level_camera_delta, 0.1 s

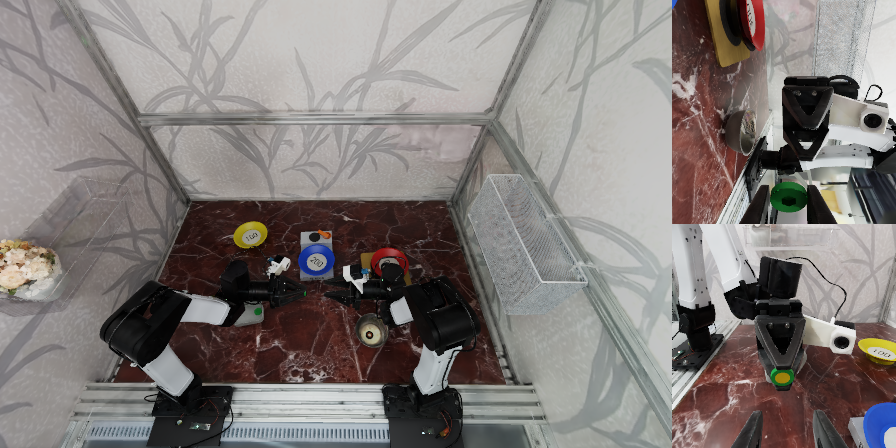R -27 750 366, -100 0 3, 3 2 100, 35. L -106 762 362, 99 10 2, 10 -99 1, 23. Camera 905, -1 78 63, 100 1 0

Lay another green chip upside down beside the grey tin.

R500500500500500500501 L509489503500503491496
